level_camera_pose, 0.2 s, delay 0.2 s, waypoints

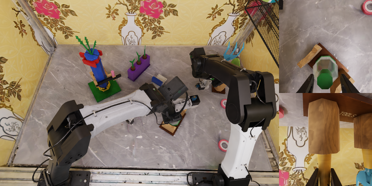R 403 616 428, 89 43 14, -15 -1 99, 19. L 141 626 246, 49 87 9, 16 1 -99, 45. Camera 726, -2 87 49, 100 2 0
R601654357589543514485499599019 L535657311549587509516501401045

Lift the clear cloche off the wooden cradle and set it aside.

R601655357588545515484499599000 L536657313550586510519501402046
